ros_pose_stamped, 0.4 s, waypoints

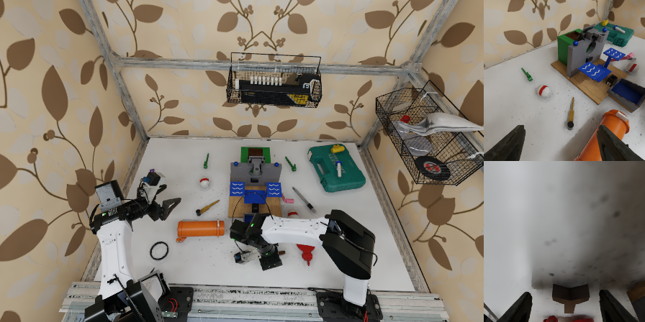R 146 -57 20, 5 -26 -96, 97 23 -1, 67. L 272 293 215, 70 -59 -40, -65 -76 0, 75. Camera -128 51 879, 64 1 -77, 3 -100 1
right_pose: {position: {x: 0.1456, y: -0.0569, z: 0.0195}, orientation: {x: 0.613, y: 0.779, z: -0.088, w: 0.103}}
right_gripper: {position: 0.0674}
left_pose: {position: {x: 0.2724, y: 0.2928, z: 0.2151}, orientation: {x: 0.786, y: -0.288, z: 0.513, w: 0.189}}
left_gripper: {position: 0.0754}

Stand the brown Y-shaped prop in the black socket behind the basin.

right_pose: {position: {x: 0.1496, y: -0.0552, z: 0.0153}, orientation: {x: 0.616, y: 0.777, z: -0.079, w: 0.104}}
right_gripper: {position: 0.0661}
left_pose: {position: {x: 0.2724, y: 0.2930, z: 0.2149}, orientation: {x: 0.788, y: -0.287, z: 0.512, w: 0.187}}
left_gripper: {position: 0.0766}
